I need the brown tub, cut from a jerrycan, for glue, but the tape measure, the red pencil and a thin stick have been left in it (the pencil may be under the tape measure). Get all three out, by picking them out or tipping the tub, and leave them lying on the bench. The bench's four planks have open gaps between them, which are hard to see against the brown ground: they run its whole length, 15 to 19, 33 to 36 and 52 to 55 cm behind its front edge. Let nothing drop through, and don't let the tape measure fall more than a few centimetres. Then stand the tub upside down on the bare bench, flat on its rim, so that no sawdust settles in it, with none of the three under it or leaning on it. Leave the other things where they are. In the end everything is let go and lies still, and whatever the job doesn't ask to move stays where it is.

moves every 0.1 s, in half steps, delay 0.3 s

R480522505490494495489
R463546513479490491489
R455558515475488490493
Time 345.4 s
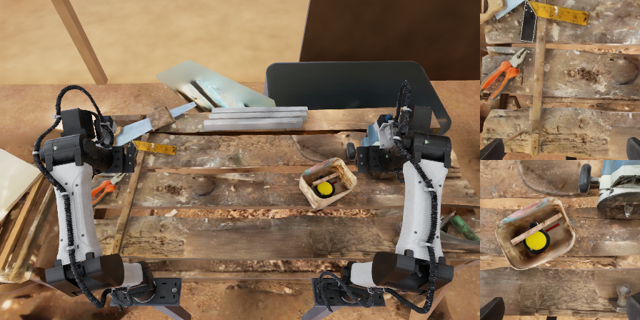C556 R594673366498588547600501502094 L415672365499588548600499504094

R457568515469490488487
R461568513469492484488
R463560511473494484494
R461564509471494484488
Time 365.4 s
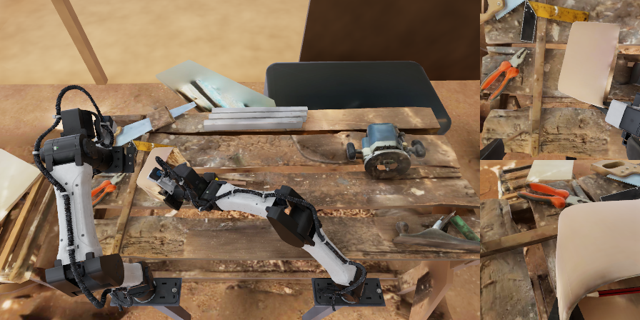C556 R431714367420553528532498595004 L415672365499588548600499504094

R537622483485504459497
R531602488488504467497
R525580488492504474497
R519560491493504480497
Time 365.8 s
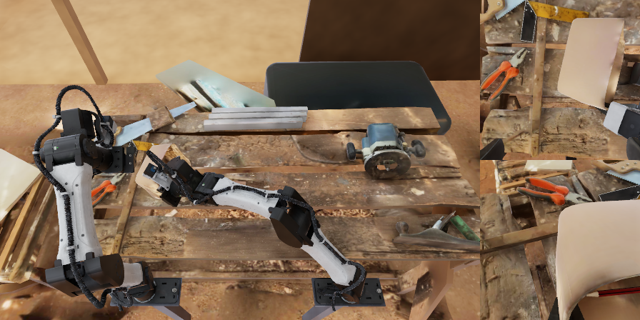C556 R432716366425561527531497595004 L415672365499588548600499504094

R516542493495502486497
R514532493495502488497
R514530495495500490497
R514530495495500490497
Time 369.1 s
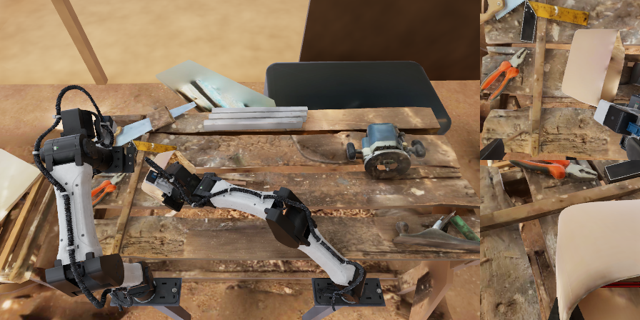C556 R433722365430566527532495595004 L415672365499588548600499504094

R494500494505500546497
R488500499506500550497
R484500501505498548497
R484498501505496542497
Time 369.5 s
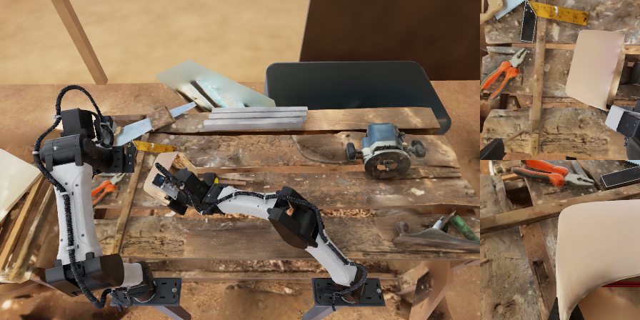C556 R436723364423556530533495594004 L415672365499588548600499504094

R484496499503494536497
R484496499502494532497
R488492497500492524521
R490490497499492518521
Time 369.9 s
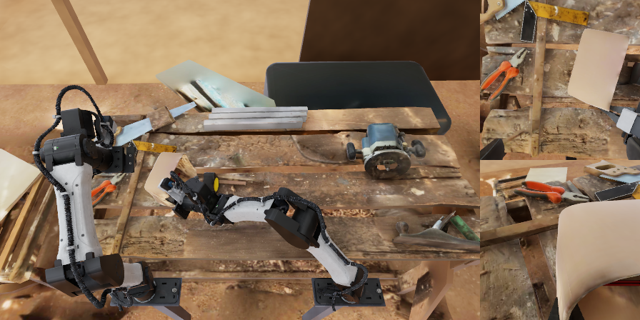C556 R436725364415539535536497593004 L415672365499588548600499504094

R490478499501492516515
R473410508510492531500
R467384510511494535500
R467384510511494535500
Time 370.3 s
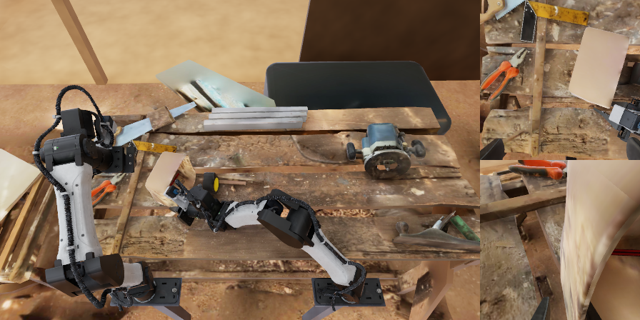C556 R439738363417546532536500593023 L415672365499588548600499504094

R467386510508494524500
R469388510503494510500
R471394508500496496500
R474402504499496486500
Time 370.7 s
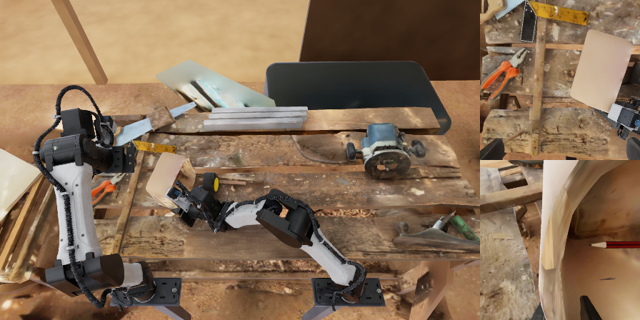C556 R439740363417547531536501593024 L415672365499588548600499504094

R480408501499496482500
R484416501499496480500
R486426501503496490500
R486440501508496499500
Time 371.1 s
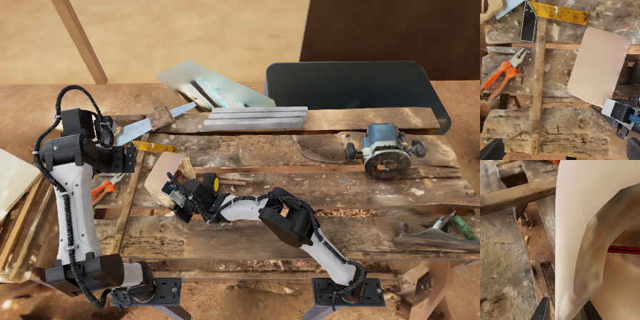C556 R437736364423558527535504594024 L415672365499588548600499504094

R486458501510496505500
R480454503513496509500
R473442510515496515500
R469438510517496519500
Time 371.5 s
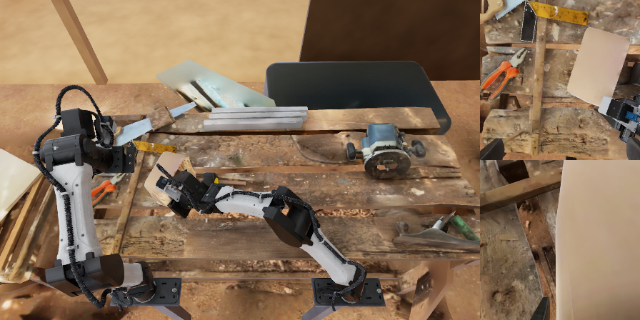C556 R439733363431569523536505593024 L415672365499588548600499504094

R469438514517498519500
R471442514515498519500
R475446514513500517500
R479454512509500515500
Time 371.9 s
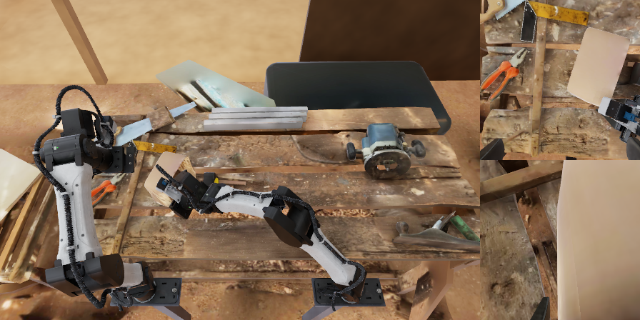C556 R439733363432570522535504594024 L415672365499588548600499504094

R486466507507502512500
R492476503503500508500
R496482500
R500488500
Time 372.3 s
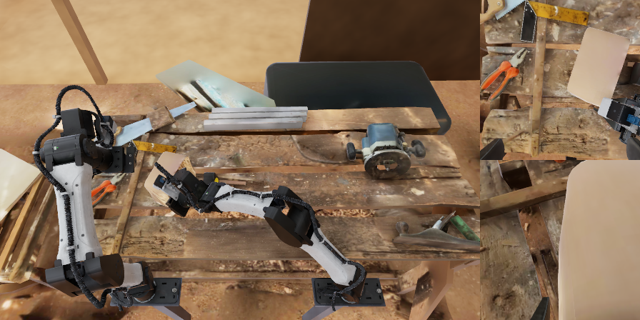C556 R436729364428565524533502594024 L415672365499588548600499504094

R500490498
R500492498
hold
hold
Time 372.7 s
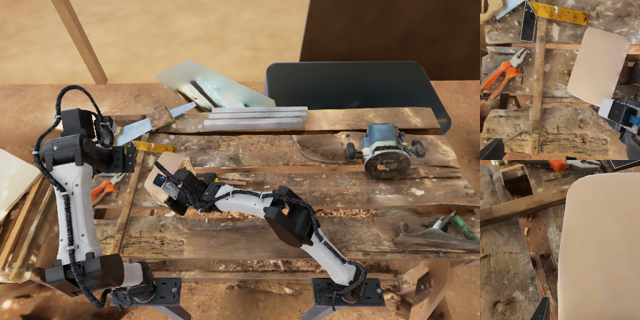C556 R435728365426563525533501594024 L415672365499588548600499504094

R502504498
R502504498
R502504500
R502504500
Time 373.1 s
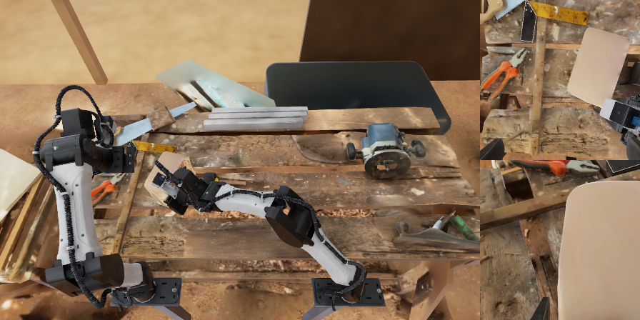C556 R435726365426562525533501594024 L415672365499588548600499504094

R502504500
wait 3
R502504500500502498477
R502504500500502498477
R502502500500500498492
R500504496
R500504498
hold
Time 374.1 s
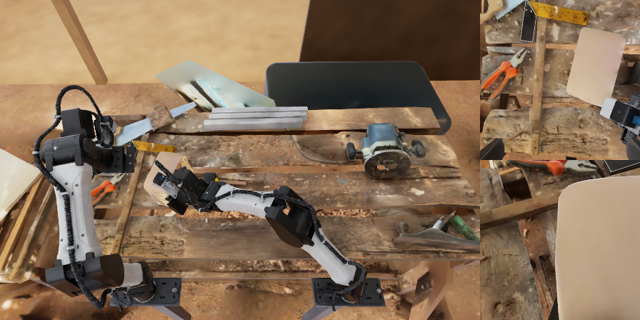C556 R436726365426562526534501594004 L415672365499588548600499504094

R506490496502498506497
R510474493505498512497
R519472491510498521497
R520468493514498531497
R522462498517498545497
R523452506520498557497
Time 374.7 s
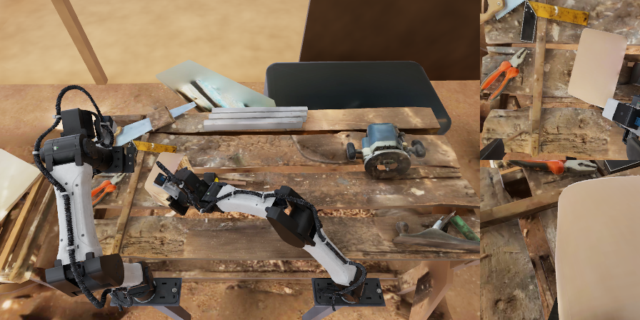C556 R438726364426562526534501594004 L415672365499588548600499504094

R523450508518498561497
R525448510517498563497
R525450514514500559497
R527454514512500555497
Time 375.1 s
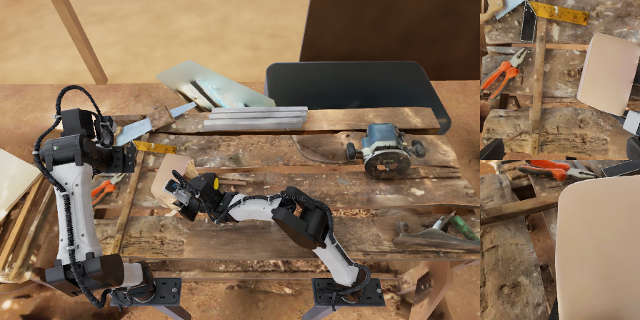C556 R443727361418550529533500594004 L415672365499588548600499504094

R519456515509500543497
R519458515509500541497
R517462513511500539497
R517466509513500537497
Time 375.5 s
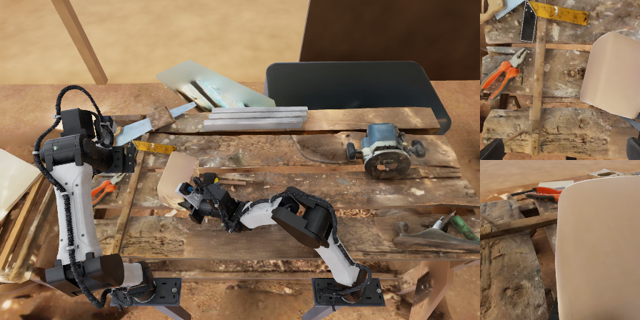C556 R447725361410531530532502595004 L415672365499588548600499504094

R515470507515500539497
R514474505515498541497
R512480505515498535497
R516482505512498533497
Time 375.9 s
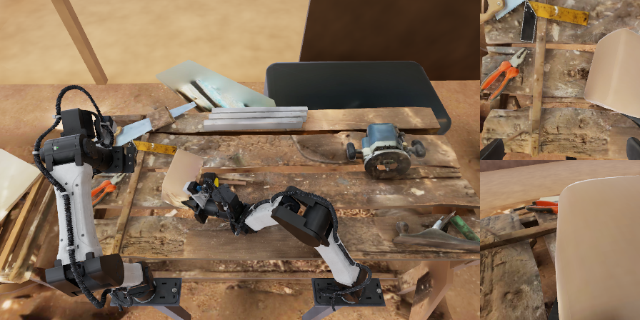C556 R450723361408522531533506594004 L415672365499588548600499504094

R518476505515500535497
R516474505514498531497
R514478505512498525497
R512478505512498521497
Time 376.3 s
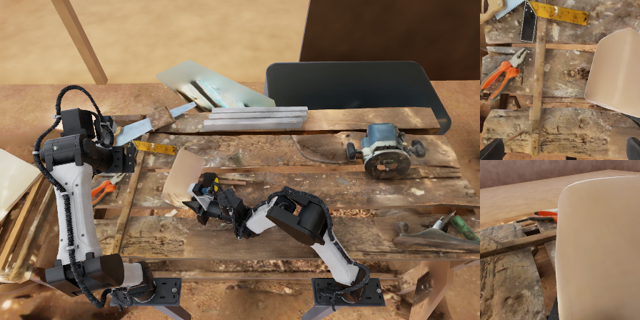C556 R451724361406513532533508594004 L415672365499588548600499504094

R512480503511500517497
R512486503511500515497
R512490503509500513497
R510490503509500513497
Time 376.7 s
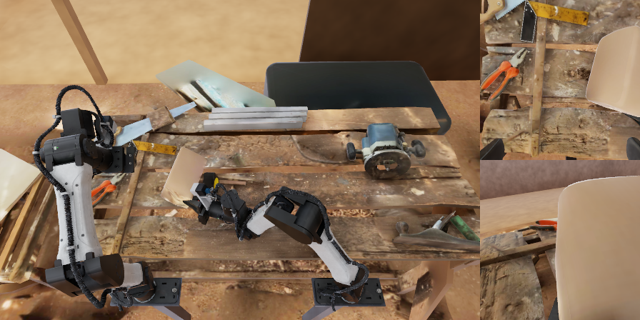C556 R452722362405506532532508594004 L415672365499588548600499504094

R506482502509500513497
R502472500509500513497
R500470498507498512497
R500474498507498510497
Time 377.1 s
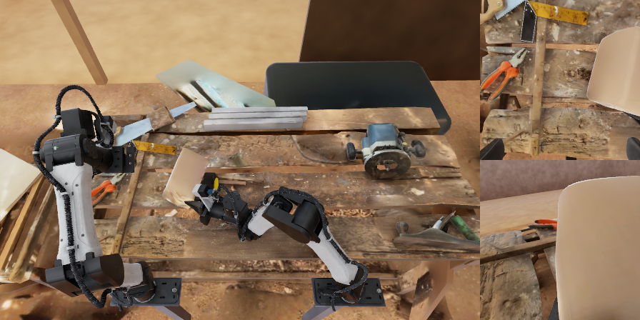C556 R453724362405505532532508594004 L415672365499588548600499504094

R500484500504500506497
R500492500
hold
hold
